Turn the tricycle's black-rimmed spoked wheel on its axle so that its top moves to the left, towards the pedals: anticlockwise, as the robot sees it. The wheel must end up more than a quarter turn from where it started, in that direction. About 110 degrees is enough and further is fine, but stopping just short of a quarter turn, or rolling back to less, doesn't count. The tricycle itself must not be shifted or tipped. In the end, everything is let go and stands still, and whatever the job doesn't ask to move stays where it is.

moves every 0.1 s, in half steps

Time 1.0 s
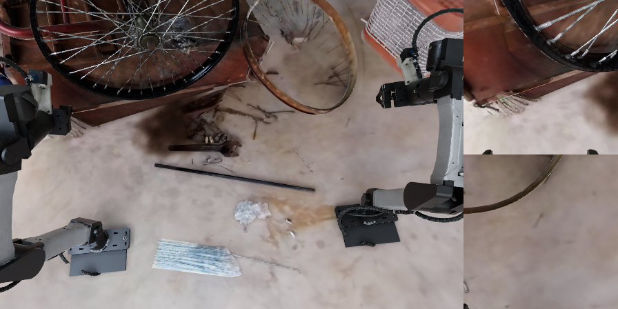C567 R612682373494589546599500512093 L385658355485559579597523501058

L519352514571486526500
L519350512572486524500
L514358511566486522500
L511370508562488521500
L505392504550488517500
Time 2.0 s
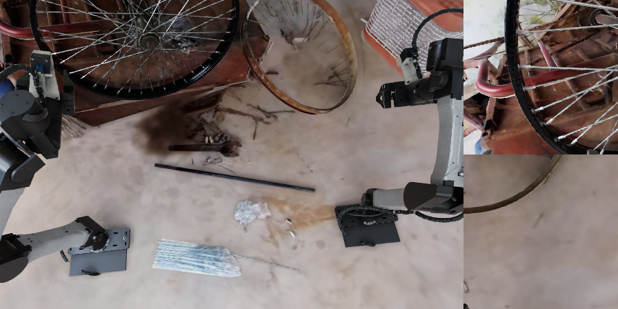C567 R612682373494589546599500512093 L395629359476510597590541518058

L493474492511498498500
L495478494510498497500
L495482494508498496500
L495482494508498496500
L496482492508500496500
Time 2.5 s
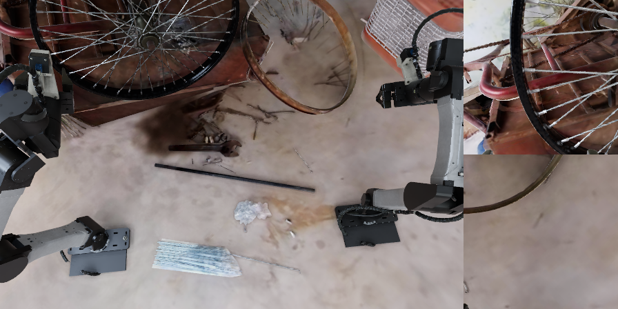C567 R612682373494589546599500512093 L394629359475509596589541519058

L496482492508500496500
L496482492508500496500
L496484492508500496500
L496482492508500496500
L496484492508500496500
L496482492508500496500
L498482493508500496500
L498482493508500496500
L496482492508500496500
L496484492508500496500
L498484493506500495500
L498484493506500495500
L498482493508500496500
L496482492508500496500
L498484493507500498500
L498484493506500495500
L498484493506500495500
L496484492506500495500
L489474514508496499500
L482464534509492502500
L475452564509488504500
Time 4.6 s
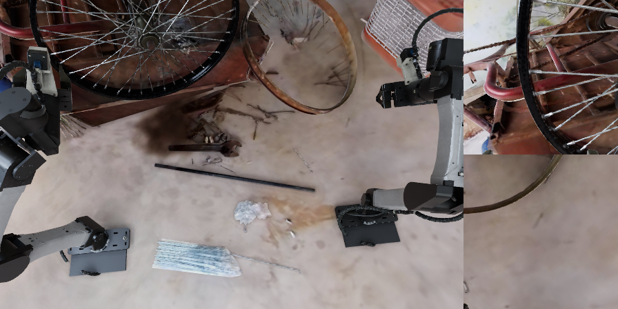C567 R612682373494589546599500512093 L392627362471508595588542523058

L470440580514488505500
L476446582512492504500
L482458577510498503500
L484454548513502500500
L486452532517504498500
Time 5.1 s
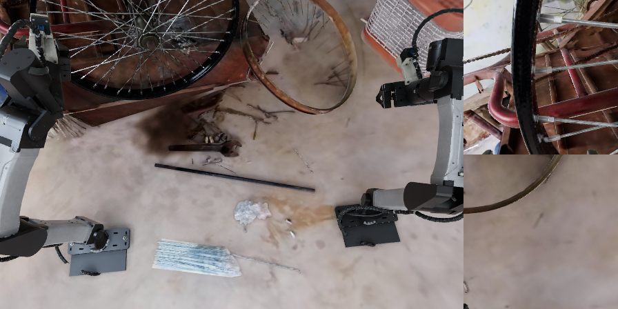C567 R612682373494589546599500512093 L388626378464508593584546529058

L489458524515506496500
L491464526515504496500
L492466527512504497500
L494468525512504497500
L493466522512504497500
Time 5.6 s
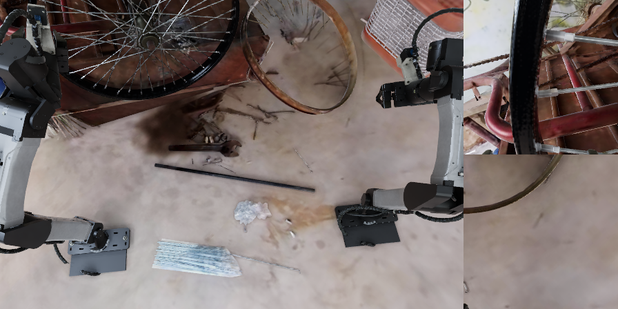C567 R612682373494589546599500512093 L385625384465507593585545528058

L491466518512504497500
L492466517512504497500
L492466517512502497500
L495468514511502498500
L495470514511502498500
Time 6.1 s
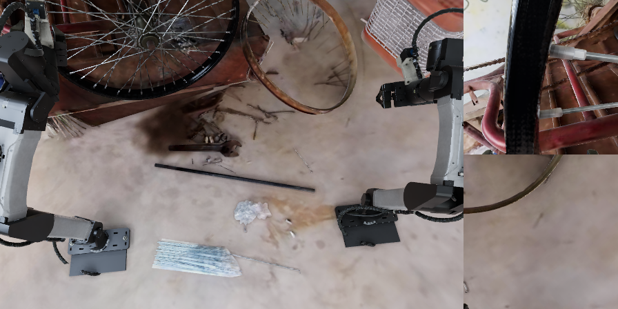C567 R612682373494589546599500512093 L384624388465507594585545528058

L496470509511502498500
L495470504511502498500
L496470502511502498460
L496470499511500498460
L497470498511500498460
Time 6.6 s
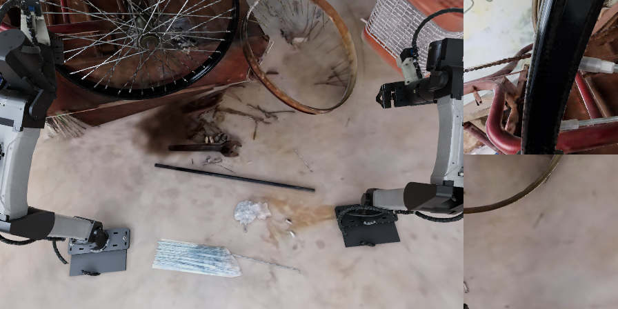C567 R612682373494589546599500512093 L382623389463506593585544531017

L506476502508504499481
L509480502507506500486
L507482500506504502486
L507484500505504504486
L507484500505504504490
L506486502504504505490
L506486502504504505490
L506486502504504505490
L506486502502504504490
L506486502502504504490
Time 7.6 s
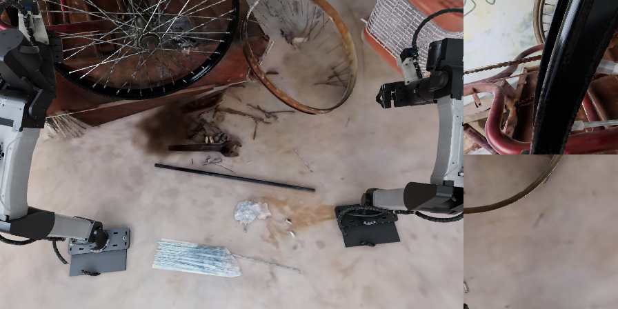C567 R612682373494589546599500512093 L382622389464504593586541531014

L504488501
L504490501
L504492501
L504492501
L503492500
L503492500
L503492500
L503492500
L503492500
L503494500
L503494500
L503494500
L503494500
L503494500
L503494500
L503494500
L503496500
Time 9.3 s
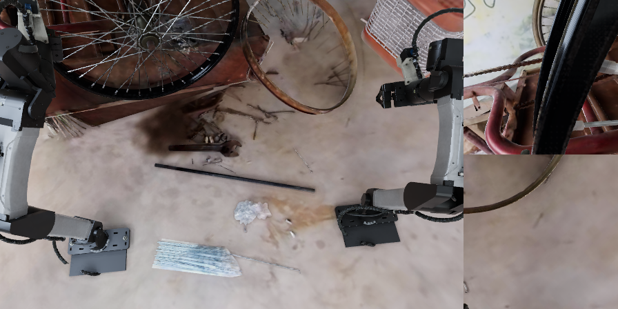C567 R612682373494589546599500512093 L383621389465503594586542530014

hold
hold
L494516498505500494490
L486538495506500485490
L479574492513500470490
L477600490514502458490
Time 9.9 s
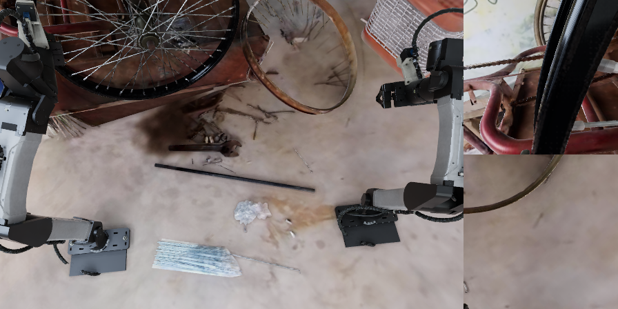C567 R612682373494589546599500512093 L381626388465501594589533533014

L480626490517502448490
L483638492517502440490
L492646497517502438490
L503648500518502436490
L518650503518502436490
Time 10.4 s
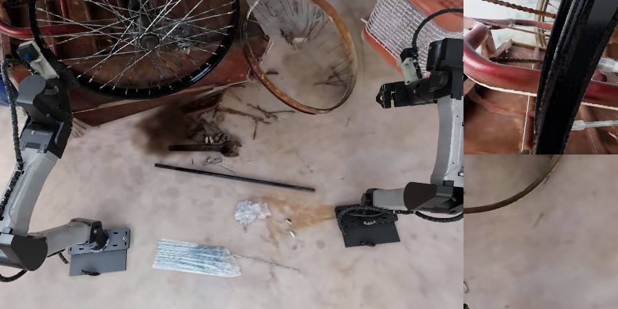C567 R612682373494589546599500512093 L377651387465501594594494535014

L528652506519502434490
L542648511519502434490
L554646515519502434490
L567640520520502433490
L578636523520502433490
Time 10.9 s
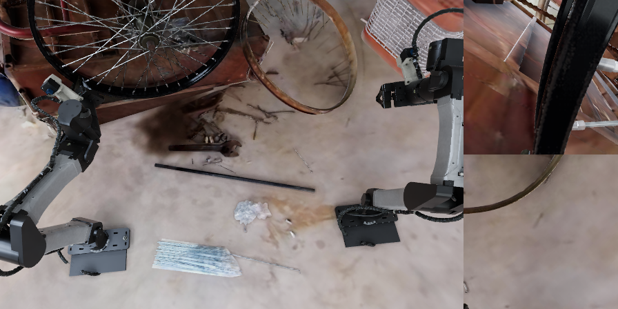C567 R612682373494589546599500512093 L384678389465501594583453532014

L590626527522502434490
L599618532522502434490
L608604533524504435490
L614590535525504436490
L617574538524506438490
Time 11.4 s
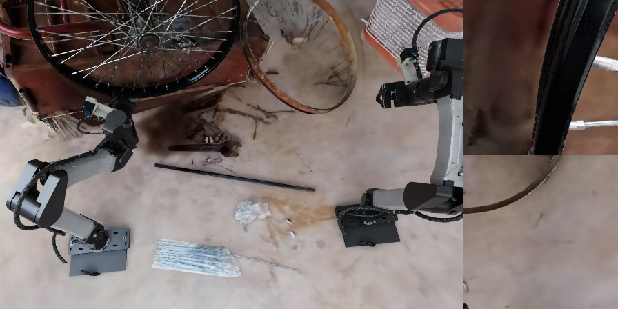C567 R612682373494589546599500512093 L402700396464502593555420523014

L623564540524504438490
L627550541524504438490
L632540544524504438490
L624524541522504444490
L614514538520504447490
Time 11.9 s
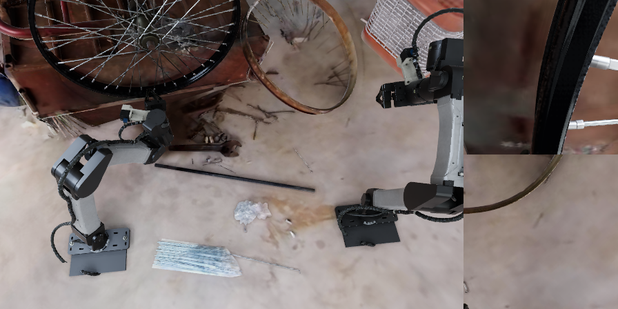C567 R612682373494589546599500512093 L426711404464501593520402509014

L594502531517504458490
L580496527514504465490
L558492519509504474490
L542492514506504482490
L527490508504504488490
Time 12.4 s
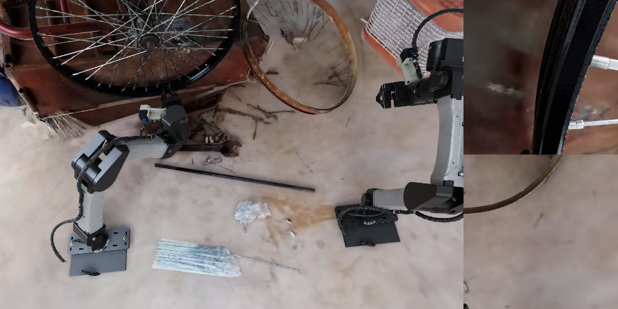C567 R612682373494589546599500512093 L437713408464501593502400502014

L519490504503504492490
L515490504502504494490
L513490502501504496490
L513490502501504496490
L513490502502504497490
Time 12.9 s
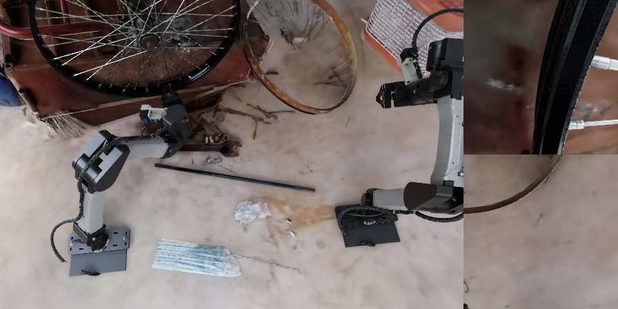C567 R612682373494589546599500512093 L438713408464501593501400502014

L513490502502504497490
L513490502502504497490
L513490502502504497490
L513490502502504497490
L513490502502504497490
L513490502502504497490
L510490503
L509490502
L509490502
L509490502
L509490502501504498528
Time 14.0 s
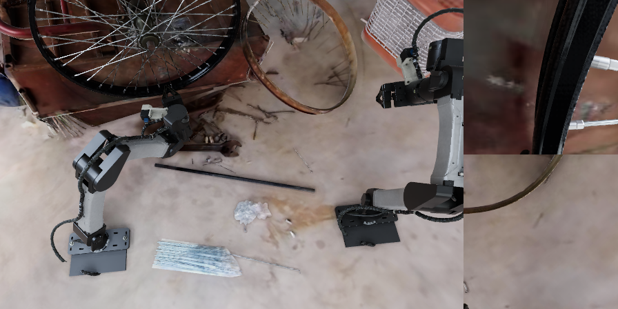C567 R612682373494589546599500512093 L439713409465502594500400502016

L507490500501504498528
L506492499502502497523
L498504496
L486508495
L484508495500494497500
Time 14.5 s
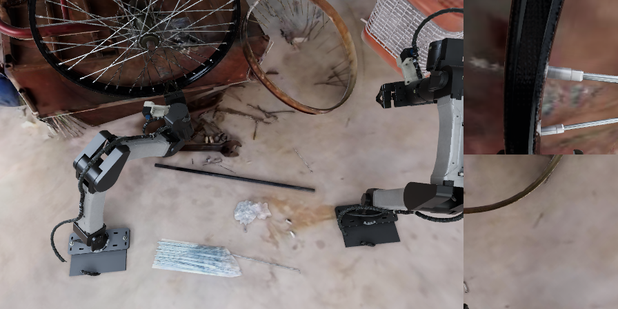C567 R612682373494589546599500512093 L442710409469500595501400501041

L482510494499494494500
L484510485499494494500
L488510476499494494500
L493510460499492494500
L494510445499492494500
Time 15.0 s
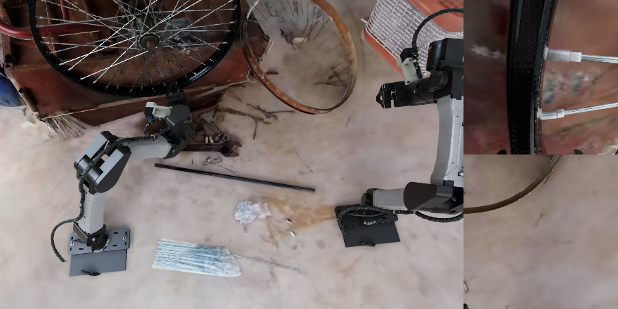C567 R612682373494589546599500512093 L445711407472501596502400502041

L493508430499490494500
L488500419503488492500
L487492418504486491500
L484492418504484491500
L478494433504484491500
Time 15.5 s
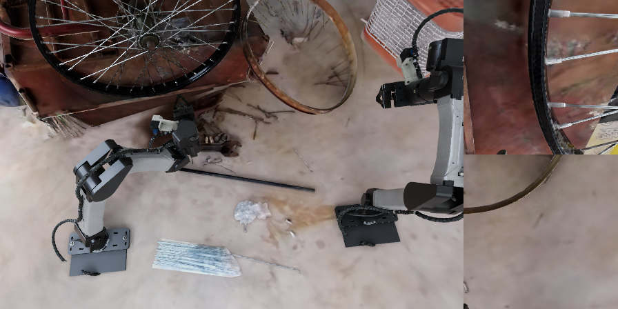C567 R612682373494589546599500512093 L451712394474501597503400502041

L470496447504484491500
L461500466503484492500
L460500477500484493500
L460500483500486493500
L462500484500486493500
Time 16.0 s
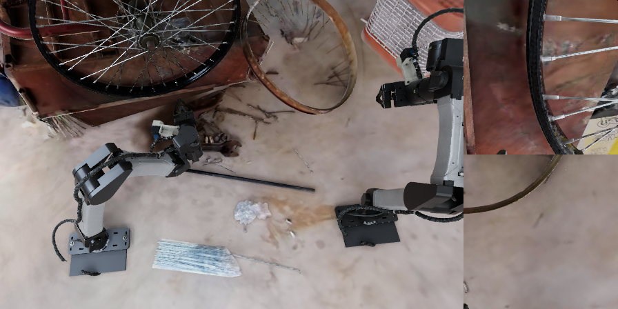C567 R612682373494589546599500512093 L452711391472500596502400501041

L464504485500488493500
L465506486499488494500
L466506485499488494500
L466506485499488494500
L466506485500488493500
L466506485500488493500
L468506486500488493500
L468506486500488493500
L468506486500488493500
L468506486500490493500
L468506486500490493500
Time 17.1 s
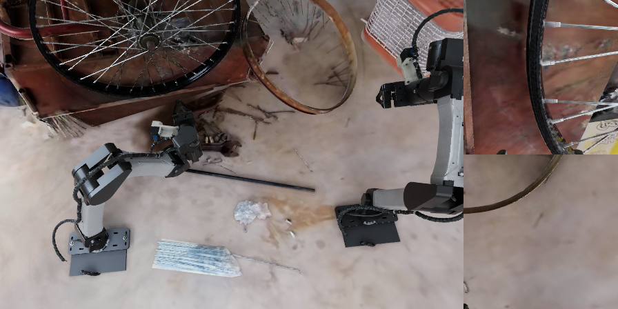C567 R612682373494589546599500512093 L450711390471500596501400501041

L471504488501490496500
L474504491501492496500
L477504490501492496500
L477504490501492496500
L477504490501492496500
L477504490501492496500
L479504492501494496500
L479504492501494496500
L479504492501494496500
L479504492501494496500
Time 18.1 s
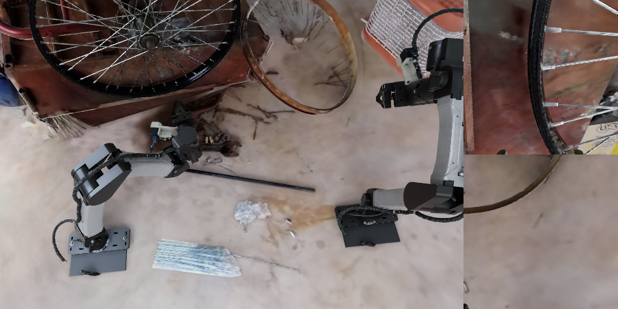C567 R612682373494589546599500512093 L450711390470501595501400501041

L479504492501494496500
L480502493501494496500
L485496496501494496500
L491496498
L494498501
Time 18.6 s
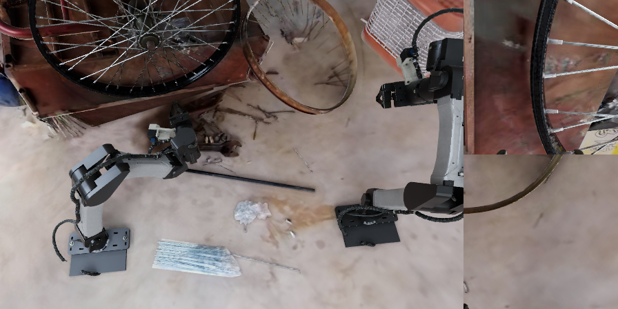C567 R612682373494589546599500512093 L448711389468501595499400501041

L494502501
L496502502
L496502502
L496502502
hold
